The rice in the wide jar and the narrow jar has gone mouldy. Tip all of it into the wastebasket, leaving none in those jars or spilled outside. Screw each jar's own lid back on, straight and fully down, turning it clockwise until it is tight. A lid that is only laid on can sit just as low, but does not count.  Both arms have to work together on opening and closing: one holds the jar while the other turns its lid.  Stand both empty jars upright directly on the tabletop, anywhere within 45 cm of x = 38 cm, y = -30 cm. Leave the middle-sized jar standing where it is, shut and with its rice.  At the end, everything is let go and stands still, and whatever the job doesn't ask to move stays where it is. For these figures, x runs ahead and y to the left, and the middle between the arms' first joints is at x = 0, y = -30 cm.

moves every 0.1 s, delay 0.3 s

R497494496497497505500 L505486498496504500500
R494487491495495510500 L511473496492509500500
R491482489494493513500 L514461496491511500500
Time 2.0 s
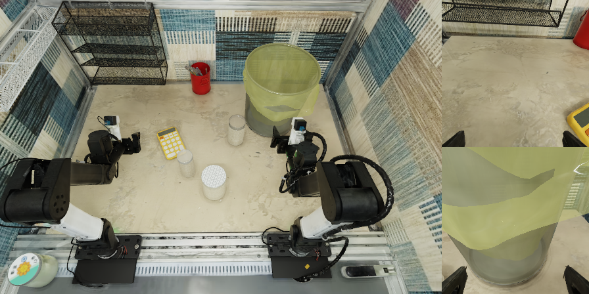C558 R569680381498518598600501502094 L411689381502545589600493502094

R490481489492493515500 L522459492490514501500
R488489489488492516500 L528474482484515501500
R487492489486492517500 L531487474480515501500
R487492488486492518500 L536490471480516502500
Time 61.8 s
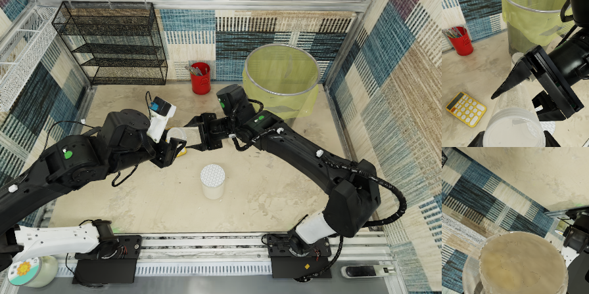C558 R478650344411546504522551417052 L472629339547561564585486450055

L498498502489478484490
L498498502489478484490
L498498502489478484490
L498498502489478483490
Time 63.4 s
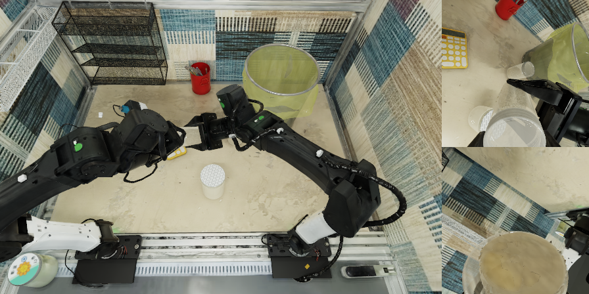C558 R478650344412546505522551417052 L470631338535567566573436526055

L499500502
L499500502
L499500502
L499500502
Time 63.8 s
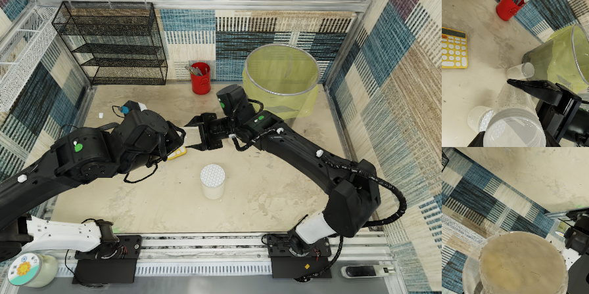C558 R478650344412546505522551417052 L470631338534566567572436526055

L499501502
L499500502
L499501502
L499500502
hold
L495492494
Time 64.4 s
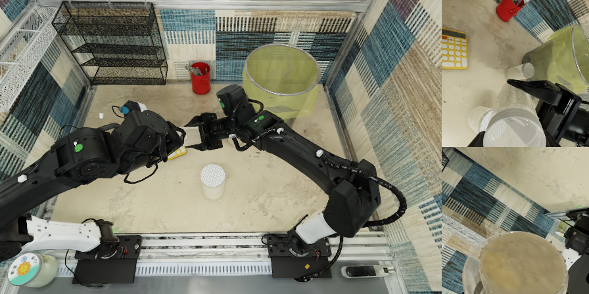C558 R478650344412546505522551417052 L470631338534566567572436526055

L491484488
L485476482
L480471479
R507487508501504501490 L482484481497500502490
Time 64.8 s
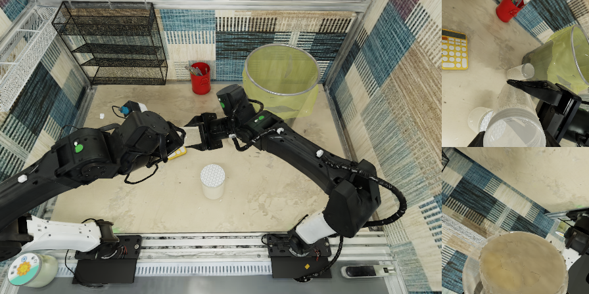C558 R478650344412546505522551417052 L470630337534566567573436526055

R513474516503507503490 L483501484495501505490
R519462522505510504490 L487512488493502506490
R517459523506510505490 L491514489493503506490
R519458524506510504490 L492513489493503505490
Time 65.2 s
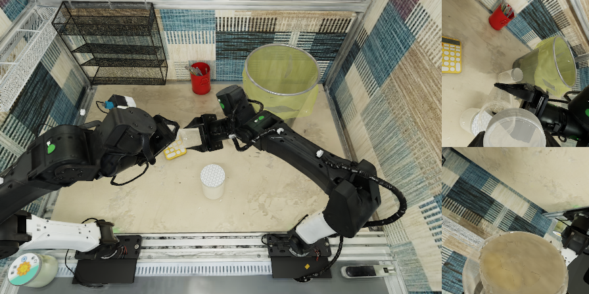C558 R479650343412548504524550417052 L468620335536560572568431524055

R522462526505511503490 L493512489494503505490
R526463530505513503490 L494510490494503504490
R522470524505511503490 L496508492495503503490
R523470524505511503490 L498505494497502502490
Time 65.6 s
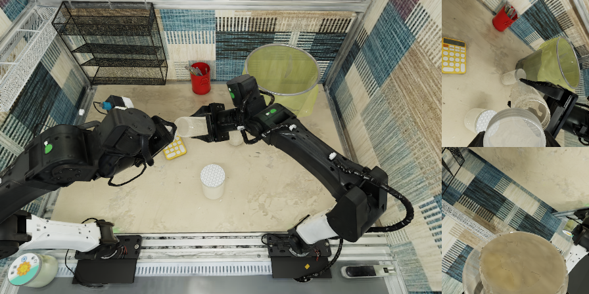C558 R484640349411544513515555418052 L466621334533562571570433525055

R526469527506511502490 L499502496
R530465532507513503490
R525470527506511503490
R525474526506510502490 L501498500
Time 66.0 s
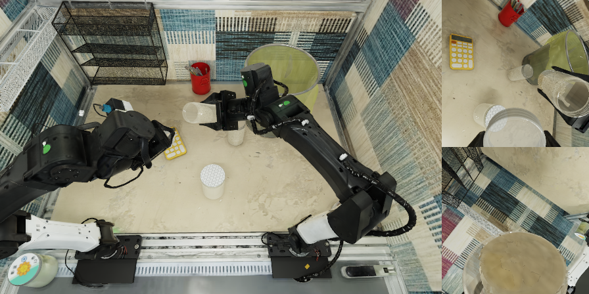C558 R491633355412542522507557418052 L465623332532566568573437527055

R527475528506510502490 L501498501
R532472533507511502490 L501498501
R525476528506509502490 L501498501
R524481528506508502490 L501498501
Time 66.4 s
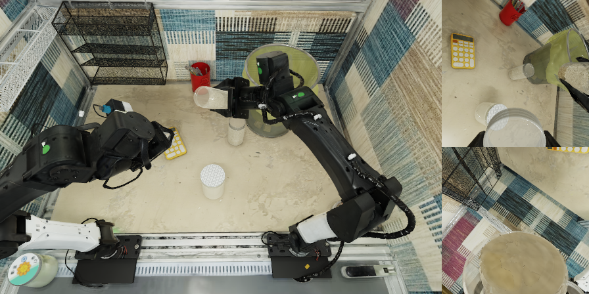C558 R497627362414540531499560420052 L465623332533566567573437527055

R526486531505509502490
R530486536505510502490
R526487533505509501490
R525485533506508501490
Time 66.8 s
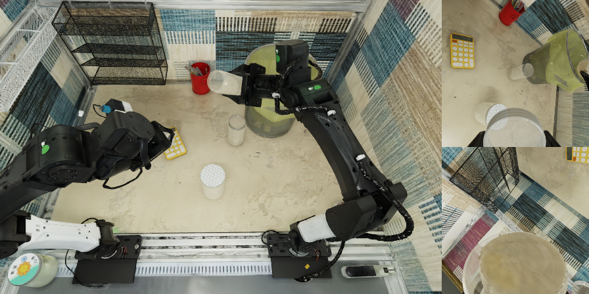C558 R507620370417536542490565425052 L465623332533566567573437526055

R527486533507508502490
R532486537507510502490
R527488533506509501490
R527486535508509501490
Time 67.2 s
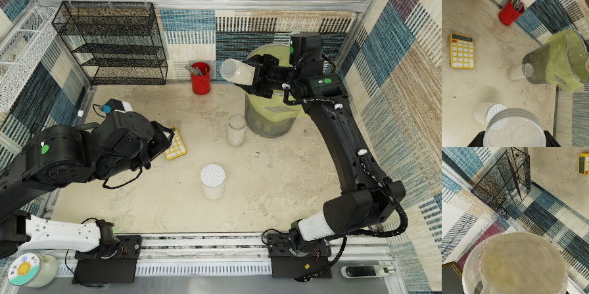C558 R515618377420534549484567428052 L465622332533566567573437526055

R529485536510509501490
R534486540510510501490
R530487536509509501490
R529487536510509501490
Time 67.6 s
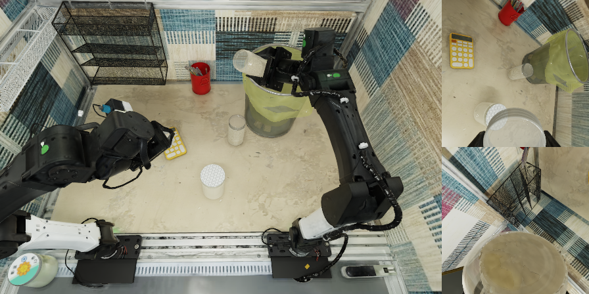C558 R524617385425533558477569431052 L465622332533566568573436526055

R530488536511509501490
R536487540511510501490
R531488536510509500490
R531490536510509500490
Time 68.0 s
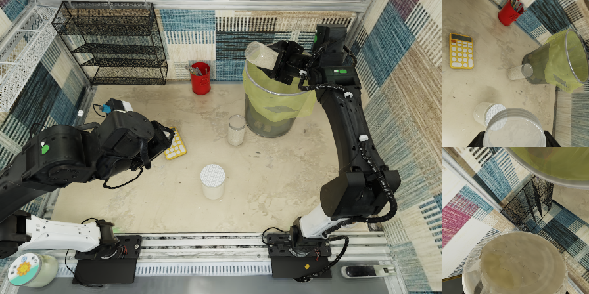C558 R533617394430530565472572436052 L465622332533566568573436526055

R532490536511510500490
R536490539512511499490
R534490536511511499490
R532491534510510499490
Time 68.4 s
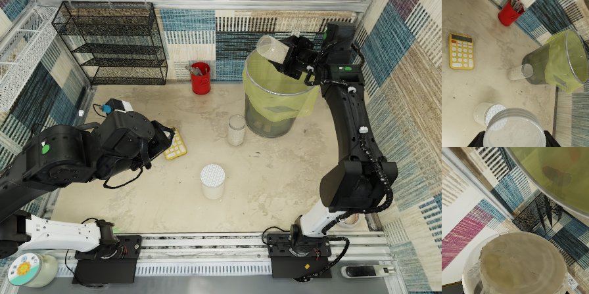C558 R541618402435528571467574442052 L465622332533566568573436526055

R528490530510509499490
R527489528510509499490
R526490526509509499490
R523490524508508499490
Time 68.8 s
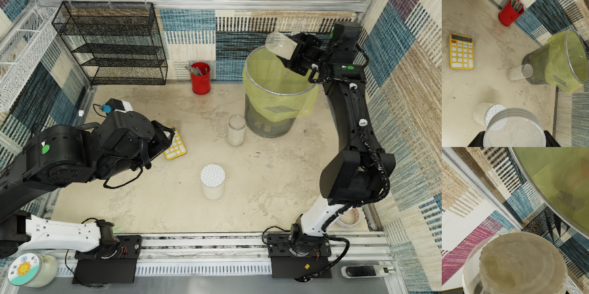C558 R549620410440525576464577447052 L465622332533566568573436526055

R521489522508508499490
R520489520508508499490
R520490519508507500490
R520491519507507500490
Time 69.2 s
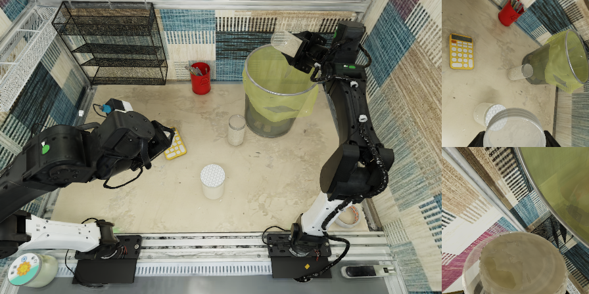C558 R553621413443524579463578450052 L465622332533566568573436526055

R520493519506507500490
R518494518505507500490
R515492515511504490490
R514489514518501480490
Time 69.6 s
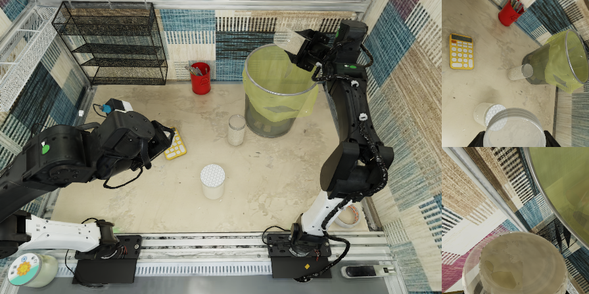C558 R555621416445522581462580453052 L465622332533566568573436526055

R513488513525498467490
R513489512530495458490
R513489512533494452490
R513489512535493450490
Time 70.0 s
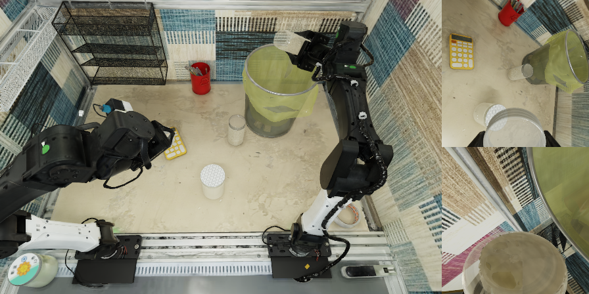C558 R556622417446522581475588459052 L465622332533566568573436526055

R513490512535494450490
R513490512534494450490
R512491512533494452490
R512491512531495454490
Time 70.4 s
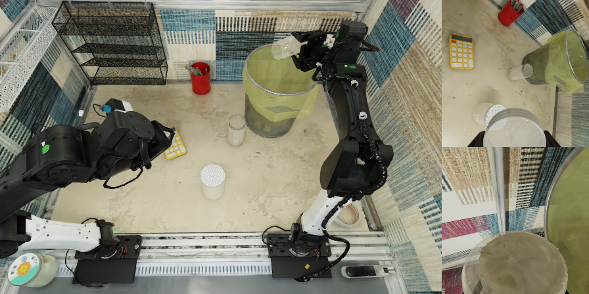C558 R558622418446524581520597484052 L465622332533566568573436526055

R512491512529496459490
R512491512526497463490
R511491512520499474490
R511492511514501484490
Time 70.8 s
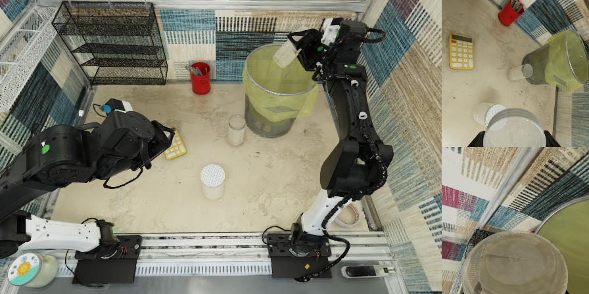C558 R560622419448526581559579513052 L465622332533566568573436526055

R511492511509503491490
R511493511506504496490
R511494511505504498490
R511495511504504499490
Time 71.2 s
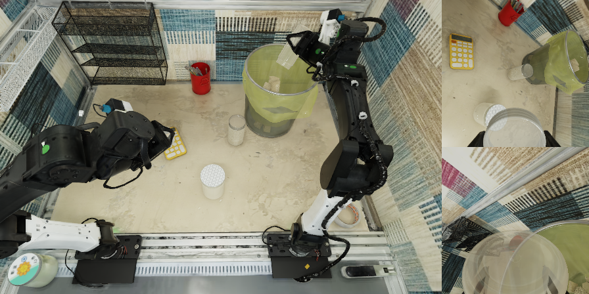C558 R561620420449526582573563526052 L465622332533566568573436526055

R510497510503504500490
R508500507501503500490
R505502504
R502501502
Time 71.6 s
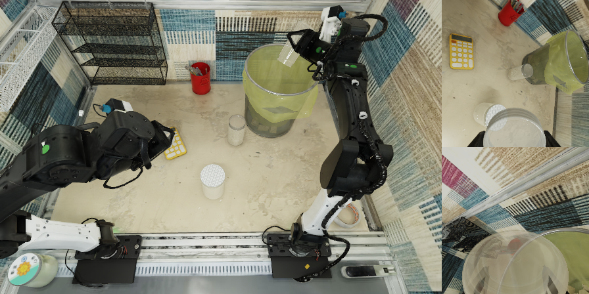C558 R563618422450523584575560528052 L465622332533566568573436526055

hold
hold
hold
hold
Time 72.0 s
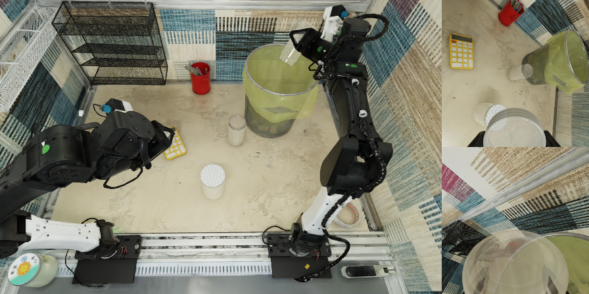C558 R564619423452523585576560527052 L465622332533566568573436526055

hold
R488500489495498506490
R476500480490496511490
R474500477490495511490
R467500468487494512490
R462499462486492514490
R467499464487493512490
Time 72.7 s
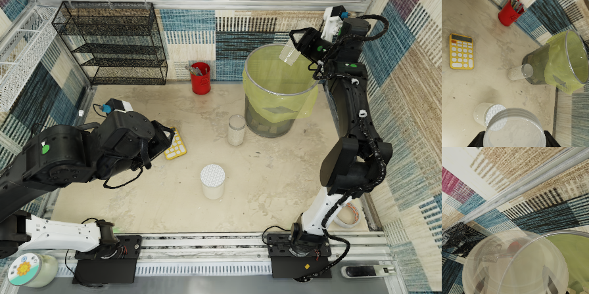C558 R562619422450524583571566524052 L465622332533566568573436526055

R465502463485492513490
R464505462483492514490
R467508465484493512490
R465509463483493513490
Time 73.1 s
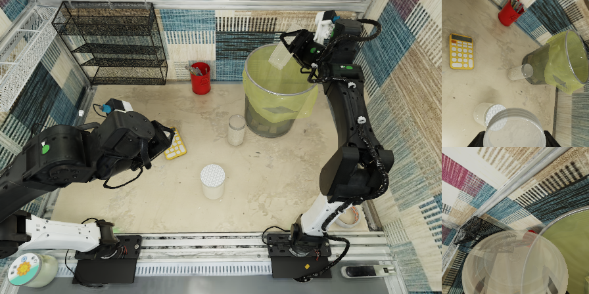C558 R553618415444525579563575521052 L465622332533566568573436526055

R464508461482493513490
R469508464483494511490
R467507462482493511490
R466509461481493512490
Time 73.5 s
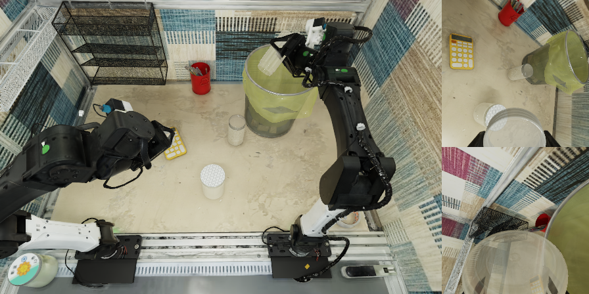C558 R544619407437528573553584513052 L465622332533566568573436526055

R469511463483494510490
R468512462481494510490
R467512461480494510490
R471510464482494509490
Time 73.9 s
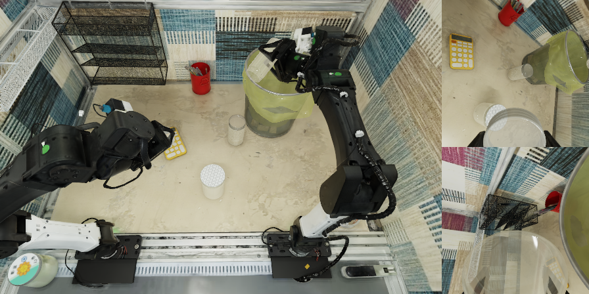C558 R532621398430531564542591502052 L465622332533566568573436526055

R470513462481494509490
R469514460480495509490
R472514463481495508490
R471514462480495507490
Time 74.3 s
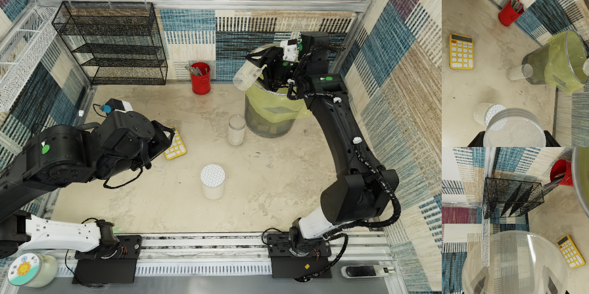C558 R523623390424533556534594490052 L465622332533566568573436526055

R472514463480496507490
R474515464481496506490
R474517463480497506490
R474518463479497505490
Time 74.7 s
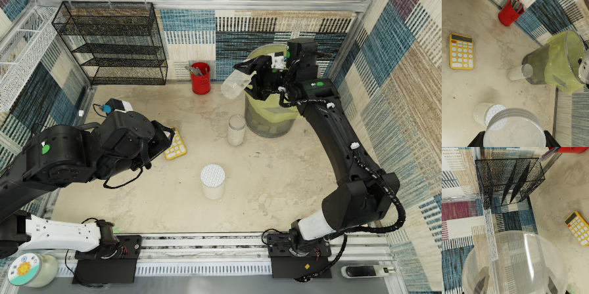C558 R513626381419536546527593475052 L465622332533566568573436526055

R477517466481498504490
R476518466480498504490
R476520465479498503490
R478518467481498503490
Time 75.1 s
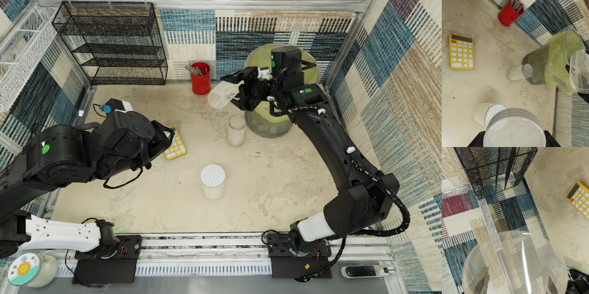C558 R503630372415538536523589460052 L465622332533566568573436526055

R477520466480498502490
R477522466479499502490
R480520469482499502490
R479523470481499501490
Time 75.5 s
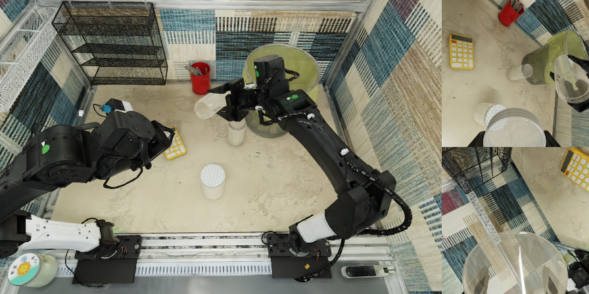C558 R494635363413541527521581445052 L465622332533566568573436526055

R480522473482499501490
R480521473483499501490
R486519480487499500490
R489520484488500499490
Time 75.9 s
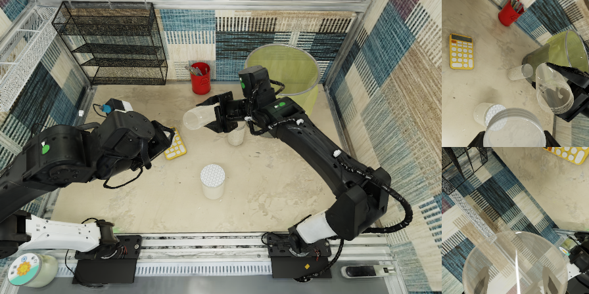C558 R487640354411543517521570432052 L465622332533566568573436526055

R491520487489500498490
R490522486489499498490
R491522486490499498490
R493521487491499498490
